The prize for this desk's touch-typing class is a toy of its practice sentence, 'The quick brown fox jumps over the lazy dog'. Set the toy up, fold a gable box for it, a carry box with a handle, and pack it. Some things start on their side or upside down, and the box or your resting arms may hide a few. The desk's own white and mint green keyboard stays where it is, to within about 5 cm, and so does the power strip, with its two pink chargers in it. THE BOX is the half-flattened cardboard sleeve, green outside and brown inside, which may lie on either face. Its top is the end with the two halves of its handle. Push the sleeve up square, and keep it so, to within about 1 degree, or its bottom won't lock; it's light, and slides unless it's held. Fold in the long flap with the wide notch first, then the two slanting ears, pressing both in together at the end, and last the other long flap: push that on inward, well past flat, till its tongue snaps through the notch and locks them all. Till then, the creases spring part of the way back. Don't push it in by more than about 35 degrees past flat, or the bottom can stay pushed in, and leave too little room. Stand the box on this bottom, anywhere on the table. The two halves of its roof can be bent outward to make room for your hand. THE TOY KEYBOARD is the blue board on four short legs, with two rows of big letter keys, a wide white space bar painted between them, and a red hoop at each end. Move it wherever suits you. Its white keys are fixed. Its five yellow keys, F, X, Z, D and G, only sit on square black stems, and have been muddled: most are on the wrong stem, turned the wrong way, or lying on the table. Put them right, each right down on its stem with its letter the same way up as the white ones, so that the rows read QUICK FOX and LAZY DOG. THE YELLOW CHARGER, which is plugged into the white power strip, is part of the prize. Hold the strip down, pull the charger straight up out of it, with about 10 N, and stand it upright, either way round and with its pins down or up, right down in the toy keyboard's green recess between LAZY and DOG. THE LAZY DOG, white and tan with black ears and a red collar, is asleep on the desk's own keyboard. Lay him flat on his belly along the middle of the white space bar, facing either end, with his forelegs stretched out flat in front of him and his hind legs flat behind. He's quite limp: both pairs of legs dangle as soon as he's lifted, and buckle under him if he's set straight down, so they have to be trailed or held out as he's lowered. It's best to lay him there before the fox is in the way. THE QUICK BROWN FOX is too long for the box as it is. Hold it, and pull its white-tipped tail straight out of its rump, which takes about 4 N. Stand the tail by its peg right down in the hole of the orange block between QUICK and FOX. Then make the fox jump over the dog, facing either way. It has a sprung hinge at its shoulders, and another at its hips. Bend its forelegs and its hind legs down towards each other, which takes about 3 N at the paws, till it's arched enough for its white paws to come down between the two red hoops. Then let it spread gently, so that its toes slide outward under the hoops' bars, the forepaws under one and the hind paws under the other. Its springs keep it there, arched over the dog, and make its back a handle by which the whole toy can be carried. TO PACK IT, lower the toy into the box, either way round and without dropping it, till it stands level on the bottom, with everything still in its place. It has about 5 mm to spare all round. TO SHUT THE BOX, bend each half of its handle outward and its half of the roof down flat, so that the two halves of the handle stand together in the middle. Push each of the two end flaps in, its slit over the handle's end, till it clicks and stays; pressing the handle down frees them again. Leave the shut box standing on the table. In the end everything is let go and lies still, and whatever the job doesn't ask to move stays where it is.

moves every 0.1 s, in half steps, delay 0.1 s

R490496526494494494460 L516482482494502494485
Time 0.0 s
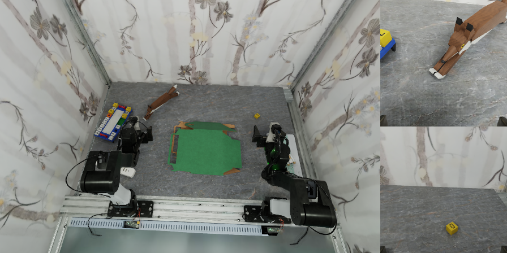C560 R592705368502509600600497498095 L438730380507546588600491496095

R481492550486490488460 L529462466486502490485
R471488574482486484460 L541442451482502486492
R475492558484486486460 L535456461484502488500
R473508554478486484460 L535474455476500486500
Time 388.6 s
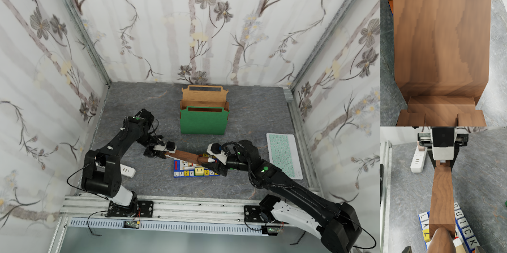C560 R516697325413541527531502595053 L473720336551584480469496405022

R500502500500500500460
R502502500500500500460
R502502500500500500467
R502502500500500500477
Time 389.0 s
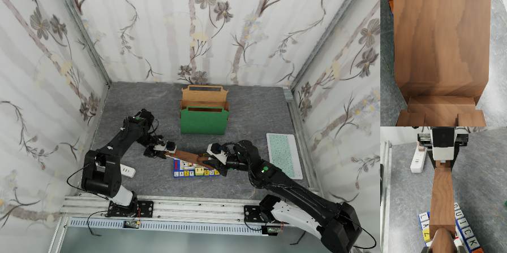C560 R516697325413541527531502595024 L473720336551584480469496405022

R502502500500500500477
R502502500500500500477
hold
hold
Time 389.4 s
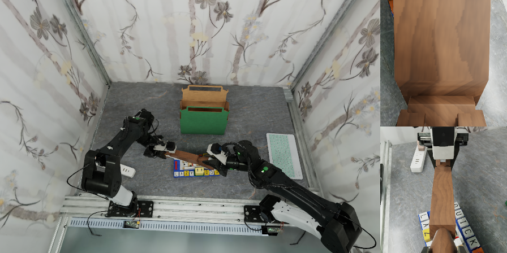C560 R516697325413541527531502595024 L473720336551584480469496405022

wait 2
R500496500500498504490 L494506502500500504490
R502492500500496506490 L488510504500500508490
R502490500500494508490 L482512504502500512490
R504486500500492510490 L478516506502500514490
R504484502502492508490 L474518508502500516490
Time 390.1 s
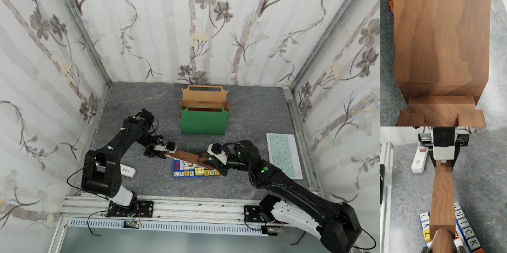C560 R517697325412540526530503595024 L473720336551584480469496405022

R502480502502492508490 L468522510504500518490
R502476500500492502490 L466524511504500520490
R502474500500492496490 L462526513506500522490
R506470498502492502490 L462526513506502522490
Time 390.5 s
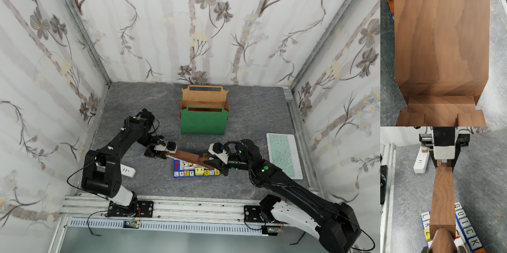C560 R517697325411540524528505596024 L473720336551584479470495405022

R510470496504492510490 L458526513506502524490
R516470494506492514490 L458528513506502524490
R520468492508494516490 L458528515506502524490
R526464488508496512490 L460526515508502522490
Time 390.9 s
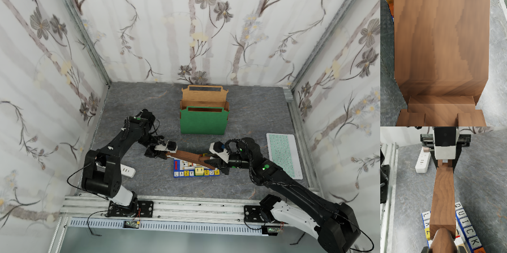C560 R518697325411539522527506596024 L474720336552583479470494405022

R530462486506498508490 L460526515508504522490
R524464488506498506490 L454528517510502524490
R526468488504500502490 L452530517510502526490
R526470490 L448530519510502526490
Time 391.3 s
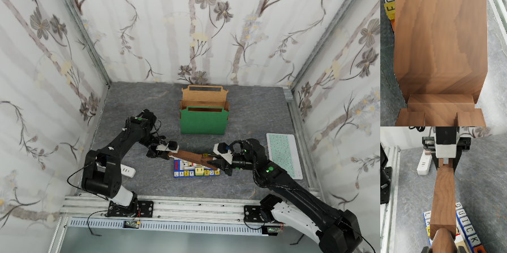C560 R521695324410537523526505596024 L477718335556579477469494405022

R528472488502502500490 L450532519510502526490
R526474490 L446534521510502528490
R526474490502504498490 L446534521510502528490
R520480490500502494490 L472518512504502514490
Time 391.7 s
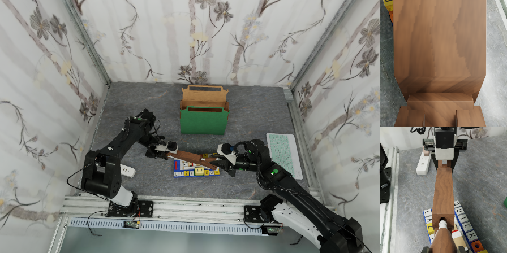C560 R524693323410536525528504596024 L474720336552583479469495405022

R516486492498502492490 L492506504502502504490
R512484496500502494490 L496504502
R510484500 L496504502
R508484504 L496504504
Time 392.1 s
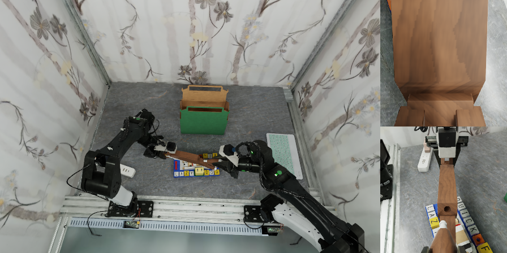C560 R526693321411539524528505596024 L473721336549585480469496405022

R506484506 L494504504
R504480506 L494504504
R504480506 L494504504
R502480506 L496504504
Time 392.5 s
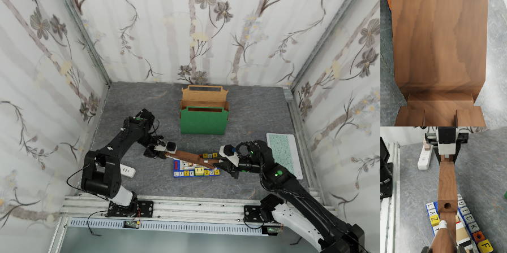C560 R526694321411540524529505596024 L473721336549585480469496405022

R502480506 L496504504
R502478506 L496504502
R502478506 L496504502
R502478506 L496504502
R502478506 L496504502
R502478506 L496504502
R502482504 L496504502
R504492504 L496504502
L498504502
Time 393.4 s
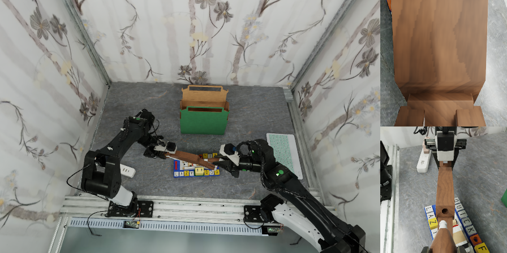C560 R526691321411539525529503596024 L472721336549585480469496405022

L498504502
hold
hold
hold
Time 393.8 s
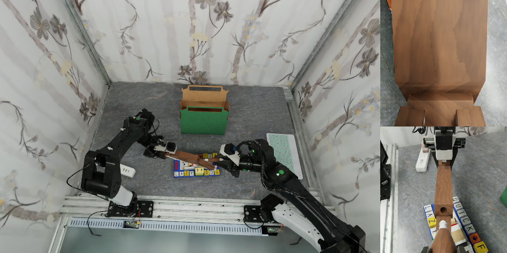C560 R527691322412539526529503596024 L472721336549585481468497405022

R492510510492502488490 L470500508498486502490
R486524520482506476490 L440498515500474504490
R486524518484506478490 L442496513500476504490
R486544518478506470490 L438490511502474502490
R488556518473508464490 L434486509502472500490
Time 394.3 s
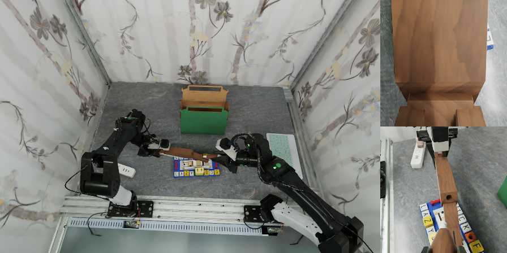C560 R525692325416547526532506594024 L464722340550586487481496402022

R488536514480506470490 L448486503500476500490
R488540518479506466490 L440486505498472498490
R492548516477508462490 L438486505498470498490
R492542512480506468490 L452486501498478498490
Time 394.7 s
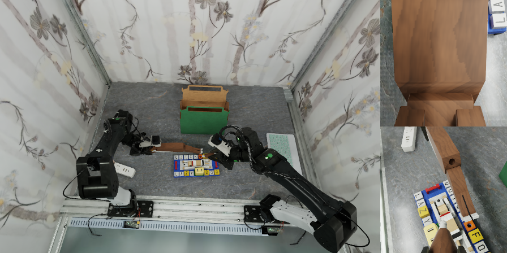C560 R523696329425562523536510593024 L454721342551586495497497400022

R494548512479506464490 L446484503498474498490
R494550512479506458490 L442484505500472496490
R494542508483504466490 L454484503500476496490
R494546508481506462490 L444482509500472496490
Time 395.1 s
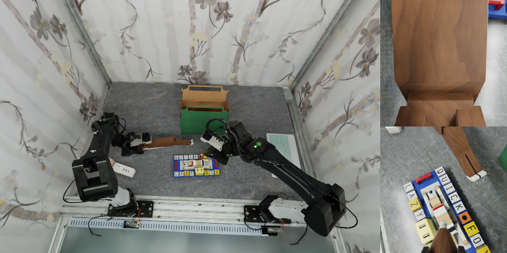C560 R520700334437575519540511591024 L443721344551586503514496401022

R500550508479506458490 L442480513500472496490
R496542508483506464490 L454478511500478496490
R498546508483506460490 L444478519502474496490
R502550504481504456490 L440482519500472496490
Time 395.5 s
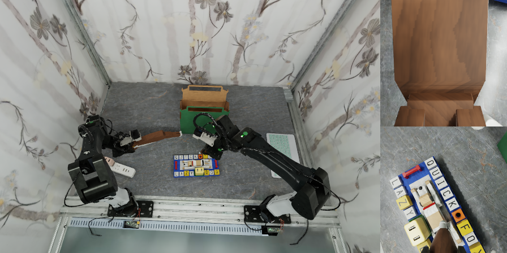C560 R518704337450585515543510590024 L433719345550586512529497404022

R498542504483504462490 L448484517500476494490
R500550506483504456490 L468486512500484494490
R504554504481504450490 L494486508500494494490
R498556510483502442490 L506486506
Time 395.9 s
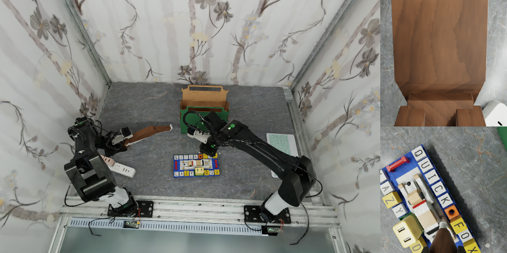C560 R515708341465593511546506589024 L424719346548586518540497408022

R502560508483500442490 L508486506
R516552494485500450490 L508486508
R524548486487502462490 L508486508
R526544482490502472490 L508486508
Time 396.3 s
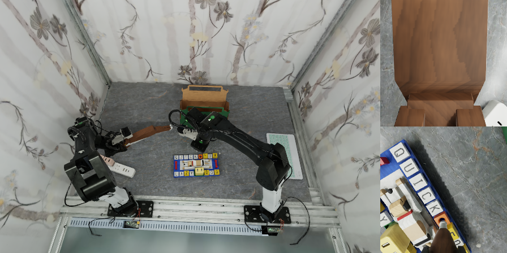C560 R511713346484599507546501589024 L424719346548586518540497408022

R520542482490502480490 L508486508
R512544484490500484490 L508488508
R510544484492500484490 L508488506
R508546484492500484490 L508492502
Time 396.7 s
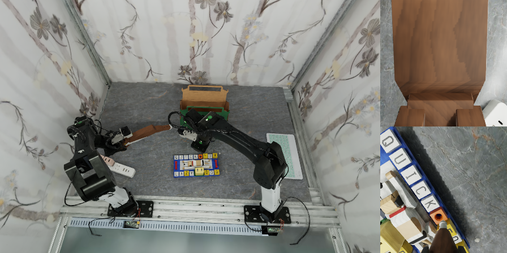C560 R513716346490599506546499589024 L424718347548586518540497408022

R508548484492500484490 L508494502
R508548484492500486490 L508494504
R508542482492500486490 L508494504
R510536482492500488490 L508494504
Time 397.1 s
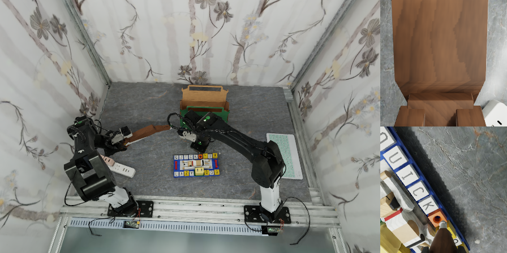C560 R513718346492600506546499589024 L424718347548586518540497408022

R510536482492500488490 L506494504
R510534482492500488490 L508494504
R510534480492500488490 L508494504
R510534480492500488490 L506494504
R510536480492500488490 L506494504
R510534480492500488490 L508494504
R510536480492500488490 L508494504
R510534480492500488490 L506494504
R510536480492500488490 L506494504
R510534480492500488490 L508494504
R510534480492500488490 L508494504
R510534480490500488490 L506494504
R510534480490500488490 L506494504
R510534480490500488490 L506494504
R508534480492500488490 L508494504
R508532480492500490490 L508494504
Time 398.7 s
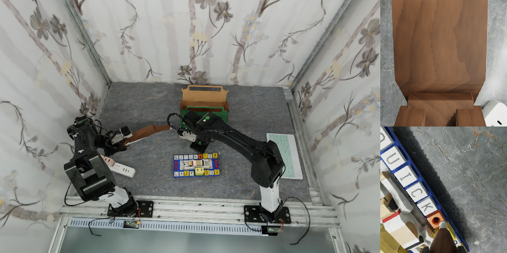C560 R513719346493600506546498589024 L424718347548586518540496408022

R508528482492500490490 L506494504
R510524484494502492490 L506496502
R508522486494502492490 L506496502
R508522486494502492490 L506496502
